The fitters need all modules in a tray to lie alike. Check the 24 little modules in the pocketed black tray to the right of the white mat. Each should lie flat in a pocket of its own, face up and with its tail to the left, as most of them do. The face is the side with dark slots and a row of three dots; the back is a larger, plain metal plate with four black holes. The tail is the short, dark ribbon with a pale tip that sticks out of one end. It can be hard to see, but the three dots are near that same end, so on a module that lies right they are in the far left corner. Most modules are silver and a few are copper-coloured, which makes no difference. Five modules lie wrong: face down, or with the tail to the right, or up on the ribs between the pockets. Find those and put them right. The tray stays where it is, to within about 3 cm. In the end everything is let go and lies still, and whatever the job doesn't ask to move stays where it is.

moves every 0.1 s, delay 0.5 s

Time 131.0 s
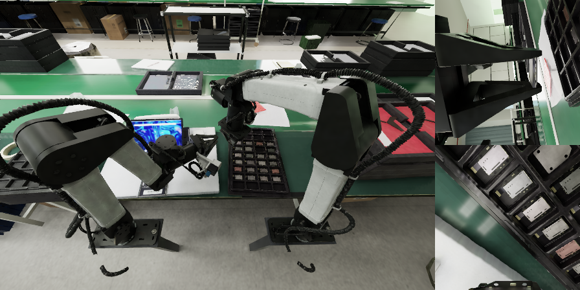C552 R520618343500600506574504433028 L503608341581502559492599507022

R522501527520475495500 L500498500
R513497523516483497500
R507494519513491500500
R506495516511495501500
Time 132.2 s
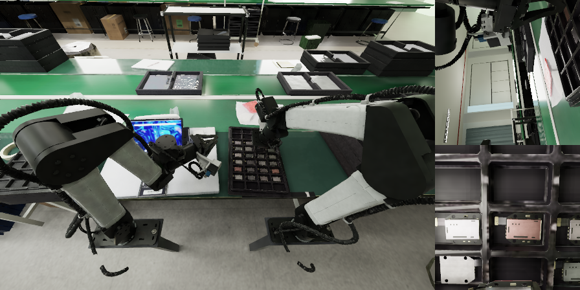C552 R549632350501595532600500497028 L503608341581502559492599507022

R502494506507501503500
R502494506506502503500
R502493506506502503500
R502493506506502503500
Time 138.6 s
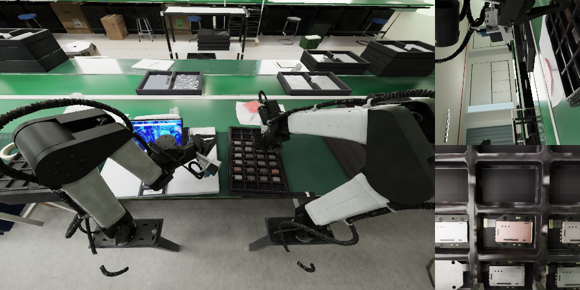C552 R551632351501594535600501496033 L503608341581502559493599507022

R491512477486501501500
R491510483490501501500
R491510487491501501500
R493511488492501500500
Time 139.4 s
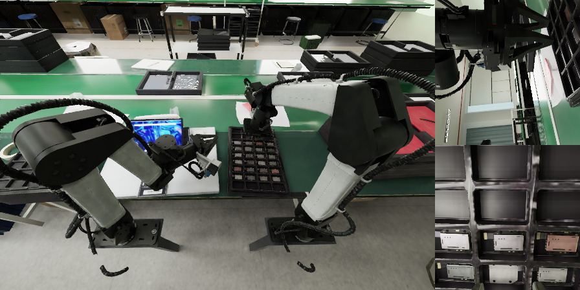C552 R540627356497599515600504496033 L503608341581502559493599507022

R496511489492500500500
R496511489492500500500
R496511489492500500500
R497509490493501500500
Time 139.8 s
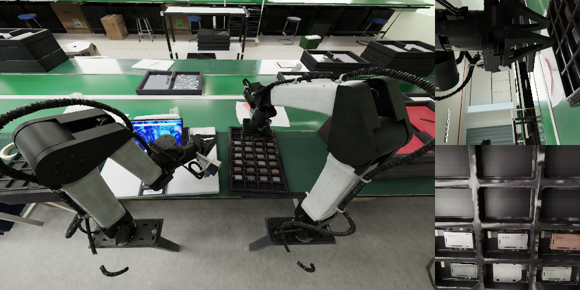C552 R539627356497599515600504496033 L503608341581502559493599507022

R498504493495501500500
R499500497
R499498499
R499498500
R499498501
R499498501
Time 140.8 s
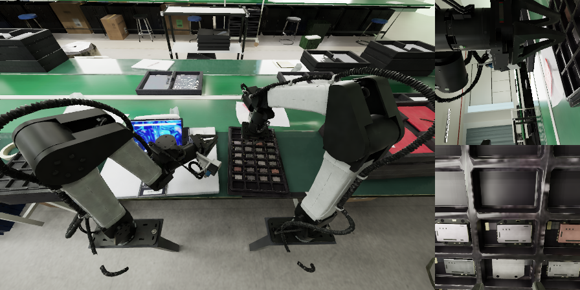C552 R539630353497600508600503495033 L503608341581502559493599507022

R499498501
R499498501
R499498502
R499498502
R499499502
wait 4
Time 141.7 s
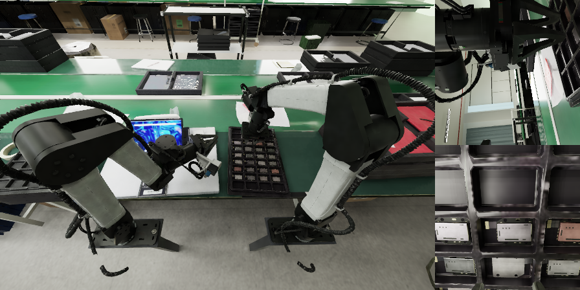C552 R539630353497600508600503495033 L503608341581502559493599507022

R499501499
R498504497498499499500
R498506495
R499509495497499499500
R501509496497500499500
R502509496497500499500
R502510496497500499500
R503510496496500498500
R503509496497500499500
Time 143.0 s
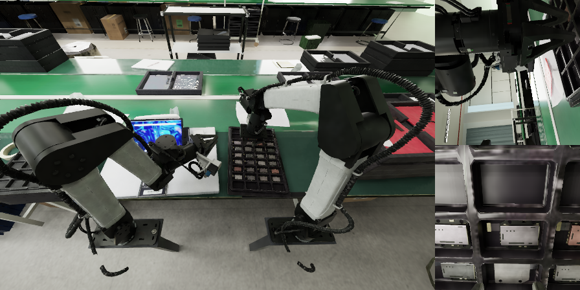C552 R538633352498600504600502495033 L503608341581502559493599507022

R503510496497500498500
R503508497497500499500
R503508496497500499500
R503509496497500498500
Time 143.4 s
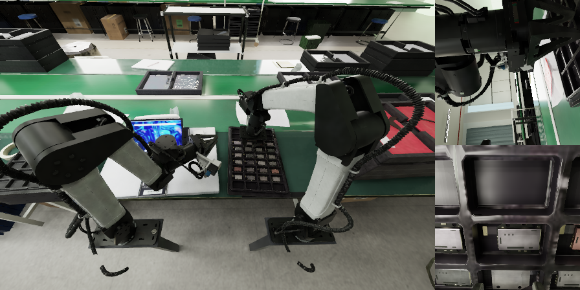C552 R538635352499600501600501495033 L503608341581502559493599507022

R503508496497500498500
R503509496497500498500
R500500500500500500500
hold
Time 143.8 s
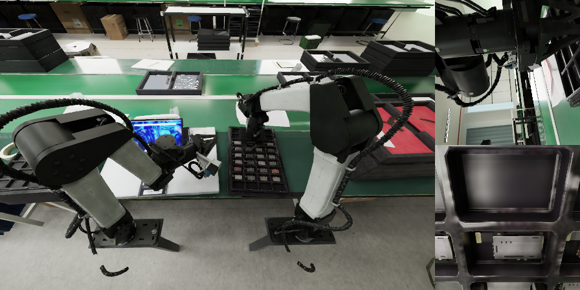C552 R538638351501600498600499495033 L503608341581502559493599507022

hold
hold
R500502500500500500491
R500504500500500500491
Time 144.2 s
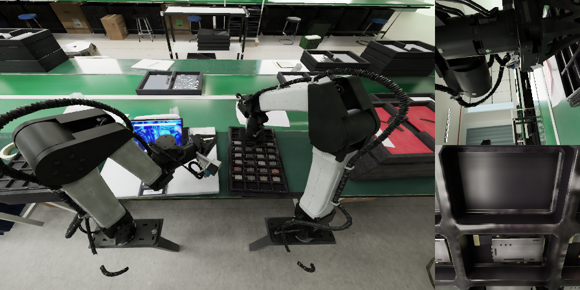C552 R538638351501600497600499495033 L503608341581502559493599507022

R501501500501500500495
R501497499502500501500
R501491499504500501500
R501485499506500502500
R496473499506506502507
R492462498506511503500
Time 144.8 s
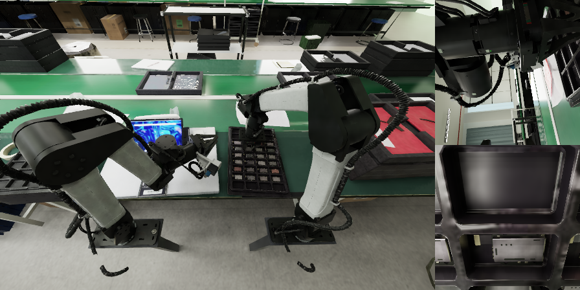C552 R538638351501600497600499495028 L503608341581502559493599507022

R483450497504521503500
R477441497504528503500
R466443494503540504500
R459451488501550505500
R457464485499555505500
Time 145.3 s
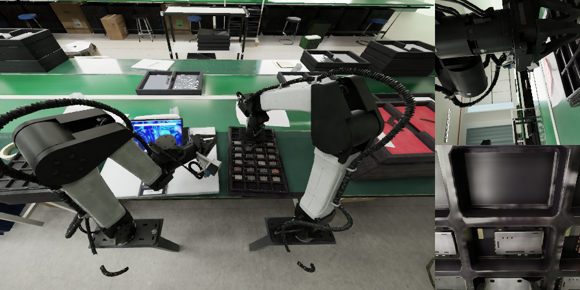C552 R538636351500600499600500493028 L503608341581502559493599507022

R457474485498557506500
R470485487497547504500
R482494489496536502500
R494498492496523499500
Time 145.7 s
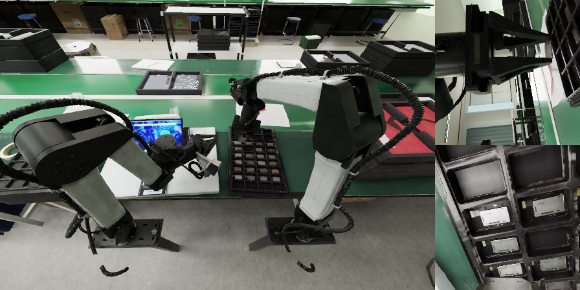C552 R527621352497600505595505468028 L503608341581502559493599507022

R498496494498514499500
R500496495499507498500
R501497496499504498500
R503498497
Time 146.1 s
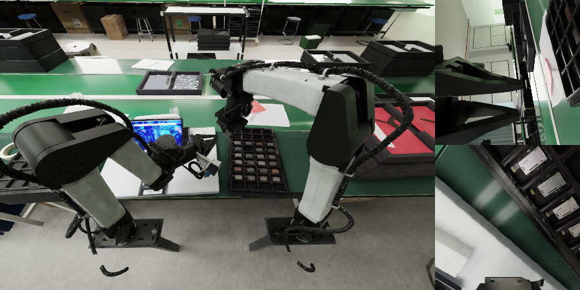C552 R512612348492599508570512430028 L503608341581502559493599507022

R504499499
R504500499
R504500499
R504500500
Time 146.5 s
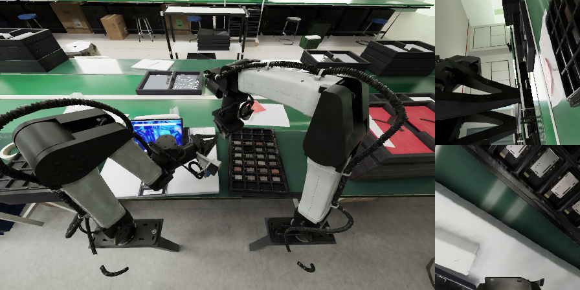C552 R510611347492599507559510420028 L503608341581502559493599507022

R504501500
R504500500
R503500500
R503501500
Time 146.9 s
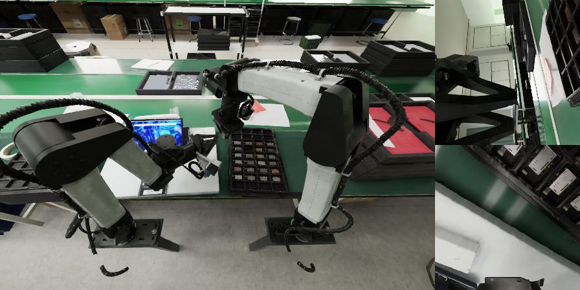C552 R509610346493599507558510419028 L503608341581502559493599507022

R504501500
R504501500
R504501500
R504501500
R504501500
R504501500
R503501500
R503501500
R503501501
R502500501
R502500501
R502500501
R502500501
R502500501
R502500501
R502500501
R499500500
R497499498500500500500
R494499495
R491498494
R490498493
R489498493
R490498492
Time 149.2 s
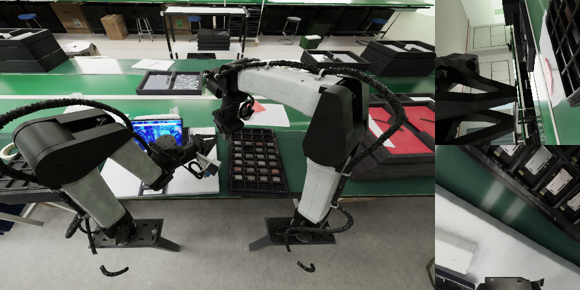C552 R510610346493600506558509419028 L503608341581502559493599507022

R491498492
R493499494
R494499496
R497500498
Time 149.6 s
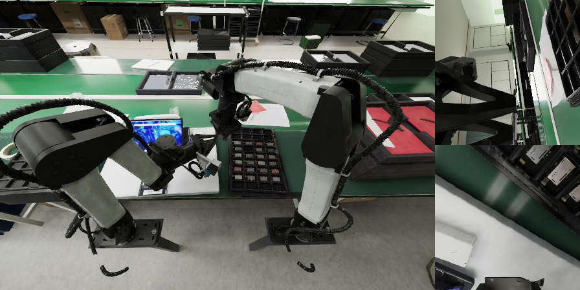C552 R507610344493600506559509420028 L503608341581502559493599507022

hold
L500500500500500500477
L500500500500500500477
L500500500500500500493
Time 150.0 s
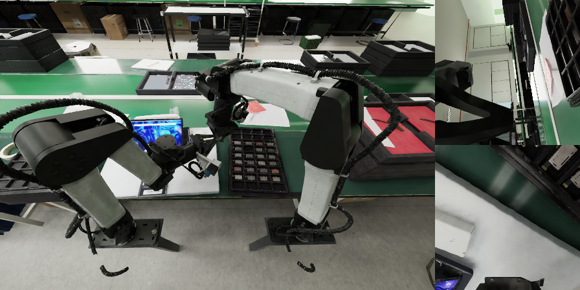C552 R504609341493600506559509420028 L503608341581502559493599507022

L500498500
L500498500
L500498500
R501501499500500500520 L500498499
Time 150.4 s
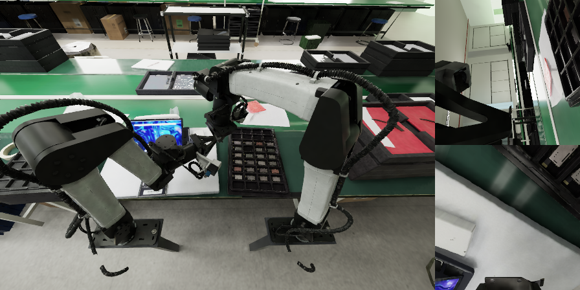C552 R503609341493600506558509419028 L503608341581502559492599507004

R501501499500499500520 L500498499
R501501500500500500512
hold
hold
hold
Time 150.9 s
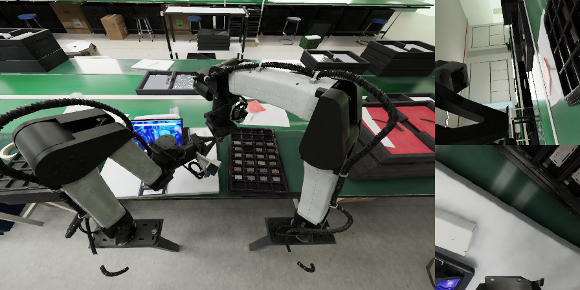C552 R503609341493600506558509419032 L502608341581503559492599506001

R502497500
R502493500501500500500
R504487500502500501500 L500501499481500487499
R505481501503500502500 L500502499463501474499
R505477502504500502500 L500502499447501463499
R505474504505500503500 L501502499439501457499
R506475505505500503500 L500502499435501454499
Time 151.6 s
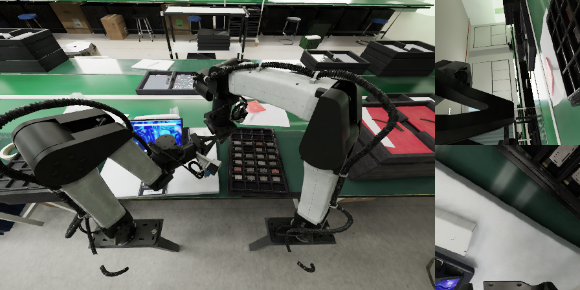C552 R503609341493600506558509419048 L502607341581501559493599507001

R507478505505500503500 L500502499433501453499
R506480504505499503500 L501502499432501452499
R505481504505499503500 L501503499431501452499
R504482503505499503500 L500503499431501452499
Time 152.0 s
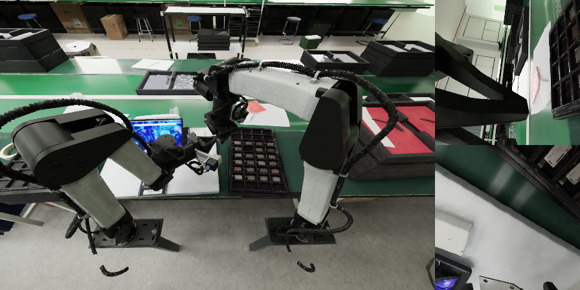C552 R504608340494600506558508419048 L502607341581501559515596477001

R503483503505499503500 L500503499431501452499
R502484502505499503500 L500503499431501452499
R501485502505500504500 L501503499431501452499
R501486502504500504500 L500503499432501452499
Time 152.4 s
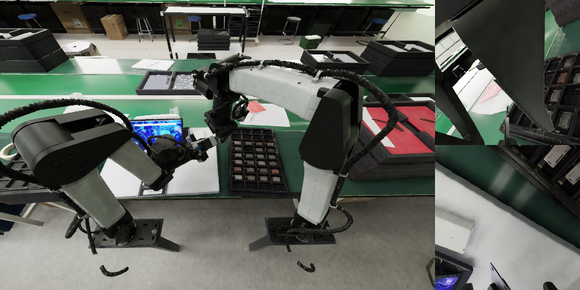C552 R504607341494600506558508419048 L502607341581501559550551430001

R500487501504500504500 L500503499432501453499
R500488501504500504500 L500503499432501453499
R500488501504500504500 L500503499432501453499
R500488501504500504500 L500503499450501466499
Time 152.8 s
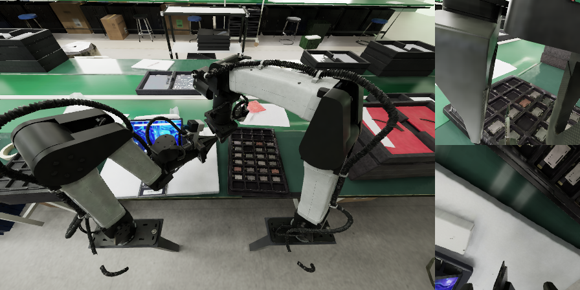C552 R504607341495600506558508419048 L502607341581501559557475422001

R500488501504500504500 L500503499468501479499
R500488501504500504500 L501503499483500489499
R499489502504500503500 L501503499491500495499
R498492502503500503500 L500503500495500498499
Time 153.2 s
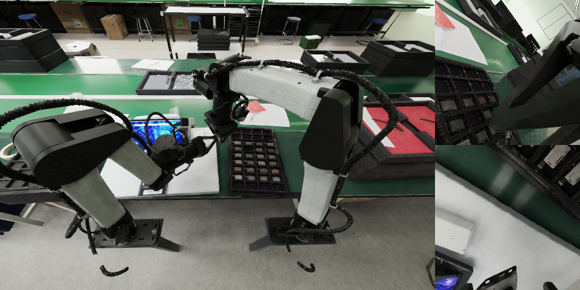C552 R504607341495600506558508419048 L502607341581501559531414460001

R498498502 L499503501497500499499
R498501502 L500503500
R498501502 L500503499
R498500502 L500503499
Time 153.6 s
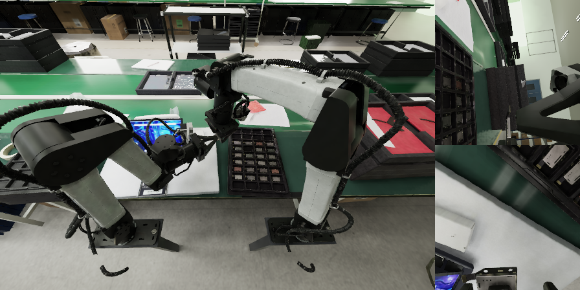C552 R504605340493599508558510419048 L502607341581501559509401490001

R498500502 L500503499
R498500502 L500503499
R499500502 L500503499
R499500502 L500503499
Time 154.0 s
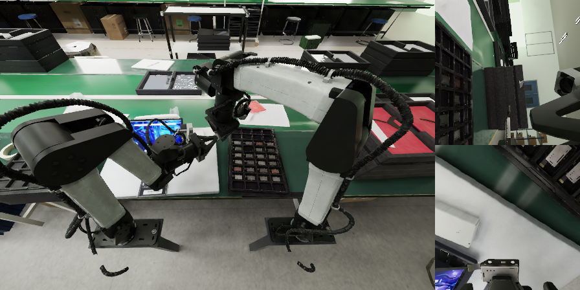C552 R504604340492599509558512419048 L502607341581501559507401492001

R499500502 L500503499
L500503499
L500503499
L500503500
L500503500
L501502500
L500502500
L500502500
L500502500
L500502500
L500502500
L500502500
R498500501 L500502500
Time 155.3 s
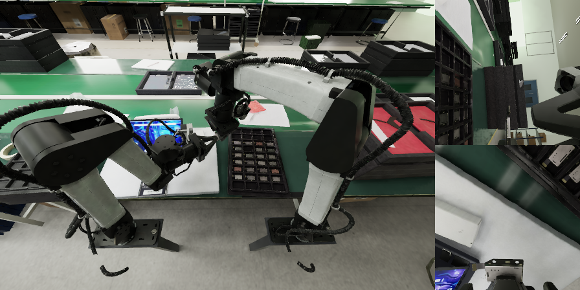C552 R504604341491599510558513419048 L502607341581501559507401493001

R496499502501499501500 L500502500
R496502503500499500500 L500502500
R496506503499499499500 L500502500
R496509502 L500502500
R496513503497500498500 L500502500
R496515503497500497500 L500502500
R497516502496500496500 L500502500
R497517502496499496500 L500502500
R497516502496499496500 L500502500
R497513502497499497500 L500502500
R497511502497500498500
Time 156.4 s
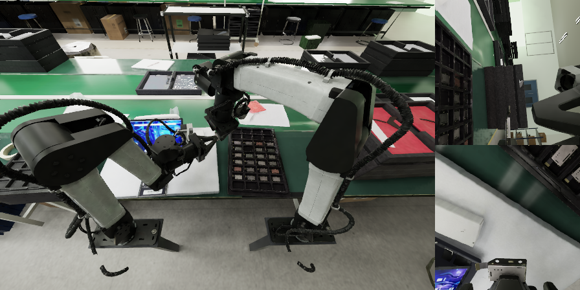C552 R504604341491599510558514420048 L502607341581501559507401493001

R497510502498500498500
R497510502498500498500
R497510501498499498500
R497510502498499498500
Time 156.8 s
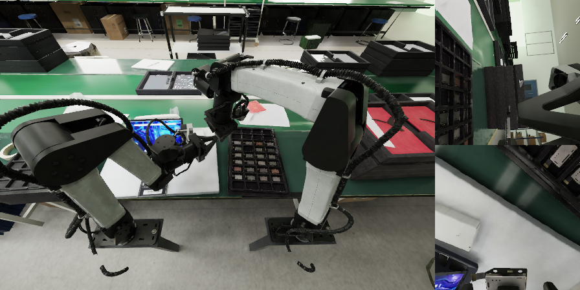C552 R503606341492599508558511419048 L502607341581502559507401493001

R497510502498499498500
R497510501498500498500
R497510501498500498500
R497510501498500498500
R497510501498499498500
R497510501498499498500
R498510501498499498500
R498510501498499498500
R498510501498500498500
R498510501497500498500
R498510501497500498500
R498510501497499498500
R498510501498499498500
R498510501498499498500
R498510501497500498500
R498510501497500498500
R498510501497500498500
R498510501497499498500
R498510501497499498500
R498508500498499498500
R498505500
R498505500
R498505501
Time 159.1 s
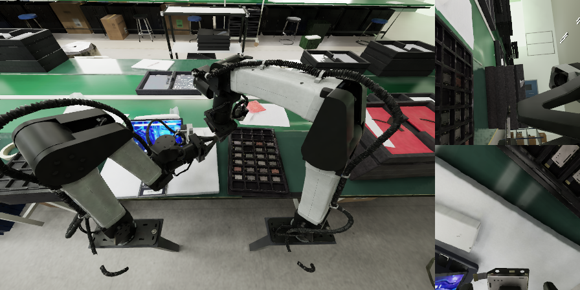C552 R503607342492599508558511419048 L502608341581502559507400493001

R498505501
R498505501
R498505501
R498506501
R498505501
R498502501
R498500501
R498499501
R498499501
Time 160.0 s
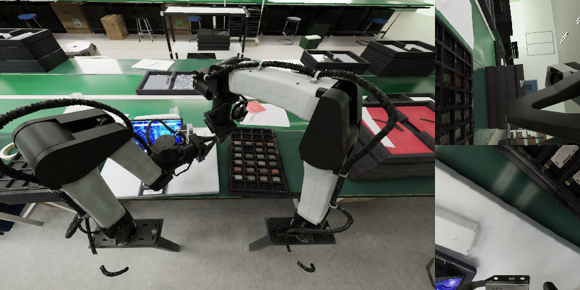C552 R503608342494600507558510419048 L502608341581502559507400493001

R498499501
R498499501
R498499501
hold
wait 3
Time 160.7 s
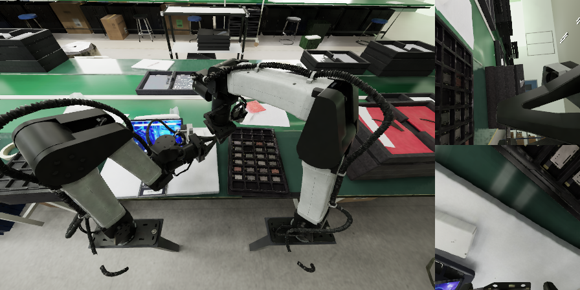C552 R503609342494600506558509419048 L502608341581502559507400493001

hold
hold
hold
R501501498
R501501498
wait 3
R501501498
R501501498
hold
hold
R501501499499500499477
R501501499499500499477
R501501499499500499487
hold
hold
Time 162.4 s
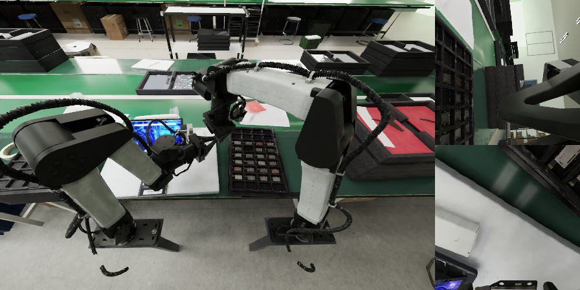C552 R502609342494600507559509419048 L502608341581502559507400493001

hold
R499500501500500500507 L501499500500500500522
L500499500500500500522
L500499500501500500515
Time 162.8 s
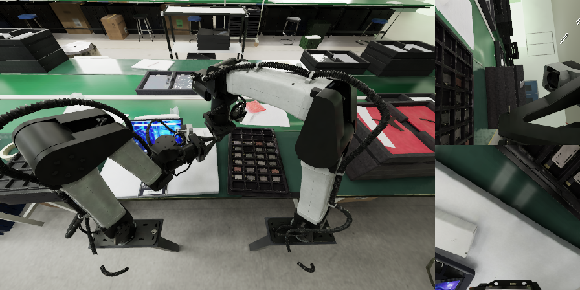C552 R503609342495600506559508419028 L502608341581502559507400494001

R499498501
R499497501
R499497501 L500498500
R505497505
R510497509 L500498500
R522502514504495500500 L500498500
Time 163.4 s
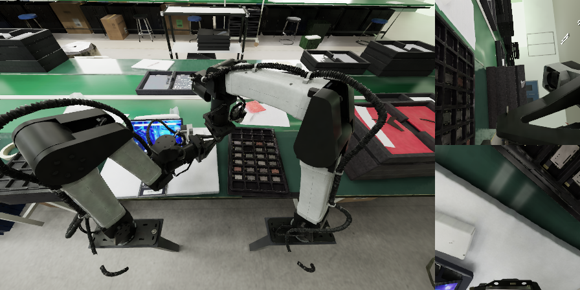C552 R503610342495600505559507420028 L502608341581503559508400494022

R532506517506489500500 L500498500
R546517518512474496500 L500498500
R552519520520461495500 L500498500
R554520523527449493500 L500497500
R552520529531442491500 L500497500
R543517533530447491500 L500497500
R534513535528454491500 L500497500
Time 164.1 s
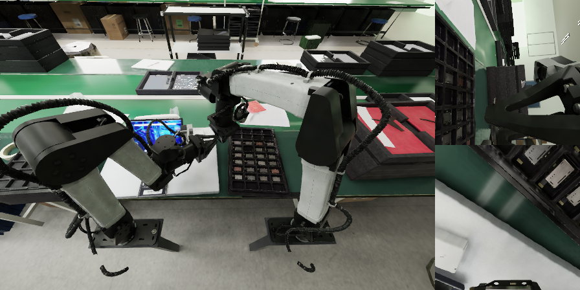C552 R509614343498600504565504424028 L502608341581503559508400494022

R519504534523468494500 L500497500
R510497530519480498500 L500497500
R504493526516489500500 L500497500
R506494520513495501500 L500497500
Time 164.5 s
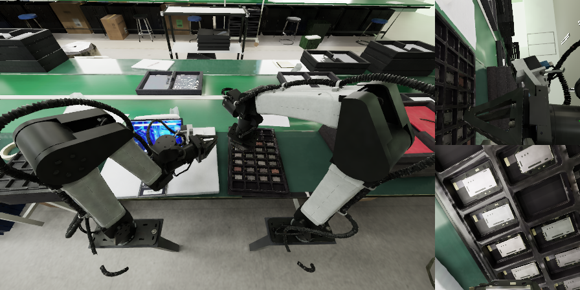C552 R529626342502599515592504461028 L502609341581503559508400495022

R506494516511499502500 L500498500
R506493513509501502500
R505492512509501502500
R504491511508501502500
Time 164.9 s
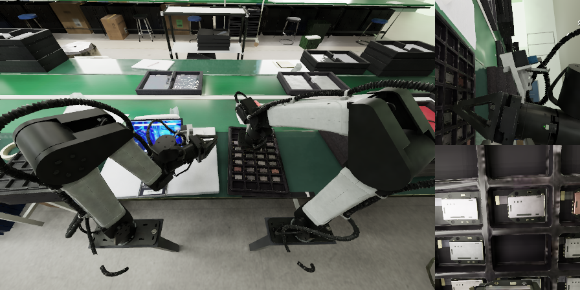C552 R536632347500596527600502493028 L502608341581503559508400494022

R504492510508502502500
R505492509508502502500
R505492509508502502500
R505492509507502502500
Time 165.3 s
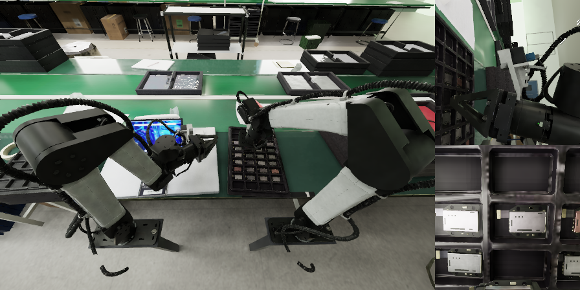C552 R536632349499595530600502497028 L502608341581502559507400494022

R504491510508502502500
R504491510508502502500
R504491510508502502500
R504491509508503502500
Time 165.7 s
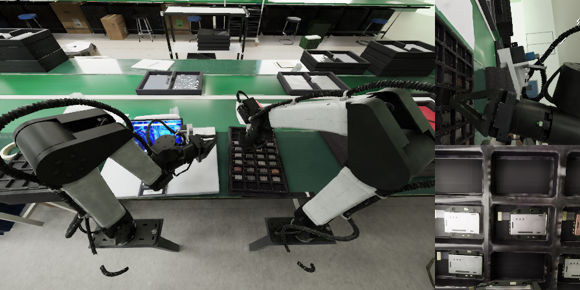C552 R536632349499595530600502498028 L502608341581502559507400494022

R504491509507503502500
R504491509507503502500
R504491509507503502500
R504491509507503502500
R504491509507503502500
R504492508507502502500
R502493506506502502500
R500496504504501501500
R500499503
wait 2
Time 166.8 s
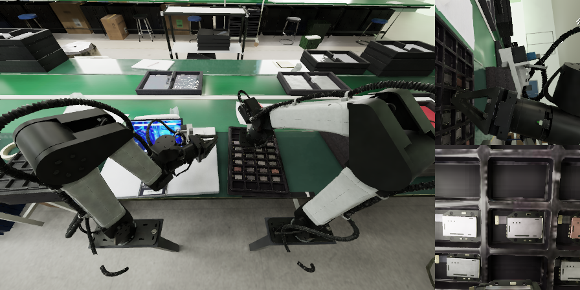C552 R537632350499595533600502497028 L502608341581502559507400493022

hold
hold
hold
hold
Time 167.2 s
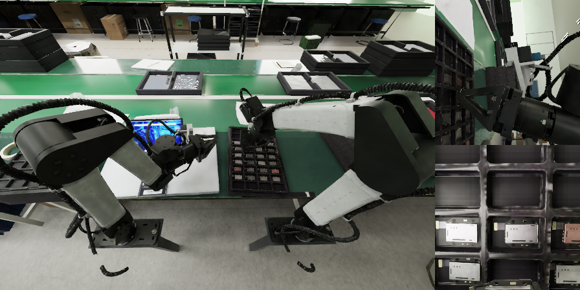C552 R537630352499593536600503496028 L502608341581502559507400493022

hold
hold
hold
hold
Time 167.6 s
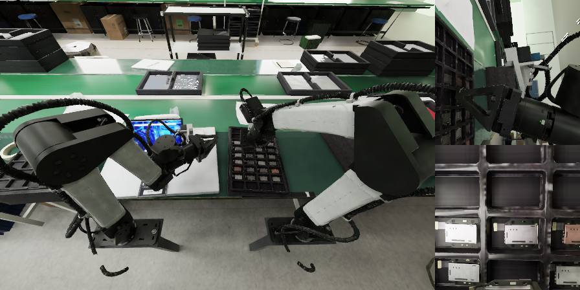C552 R537631352499593536600503496028 L502608341581502559507400493022

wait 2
R501502500
R503503501499501500500
R503506500498501499500
R502508500
R500510499497500499500
R500512498496500498500
R501515497495500498500
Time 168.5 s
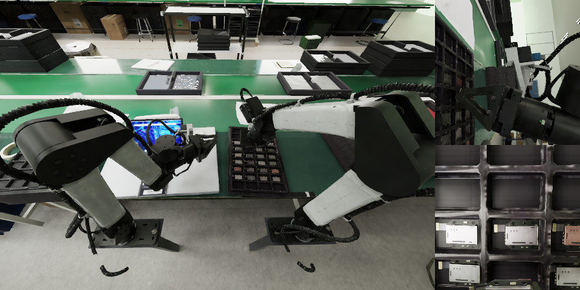C552 R537631352498593537600503496028 L502608341581502559507400493022

R501517497495500498500
R501519496494500497500
R501520496493500497500
R501520495493500497500
R502519495494500497500
R501518495494500497500
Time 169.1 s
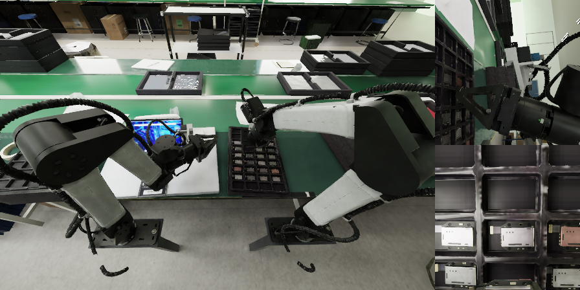C552 R538631352499593537600503495028 L502608341581502559507400493022

R501518496494500497500
R502519495494500497500
R501519495494500497500
R501518495494500497500
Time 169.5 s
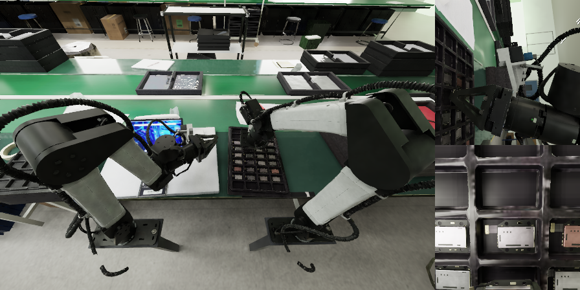C552 R538634351500594534600501495028 L502608341581502559507400493022

R502519495494500497500
R501516495494500498500
R501513496495500498500
R501512496496500498500
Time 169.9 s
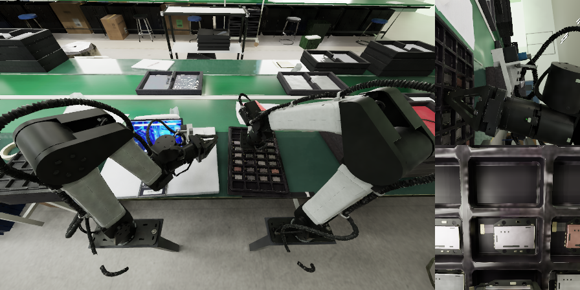C552 R539636351501595532600500495028 L502608341581502559507401493022

R501512496496500498500
R501512496496500498500
R501512496496500498500
R501512496495500498500
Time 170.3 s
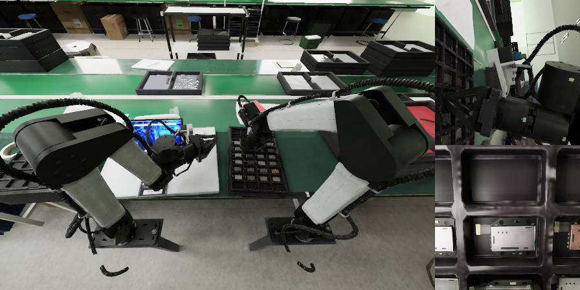C552 R539638351502595530600499495028 L502608341581502559507401493022

R501512496496500498500
R500500500500500500500
hold
R500499500
R500499499
R500498499
R500497499
R500496498
R500495498
R500494498
R500494498
R500496498500500500514
R500498498500500500505
R500495497
R500491497502500501500
R500485497503500502500
R500479498505500503500
R500472497505500503500
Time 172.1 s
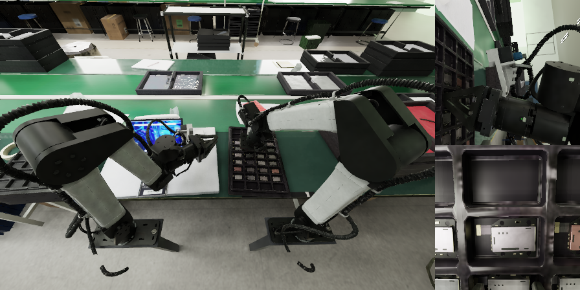C552 R539638351503595530600499495034 L502608341581502559507401493022

R500468496504500502500
R502461486
R504454478501500499500
R505444470
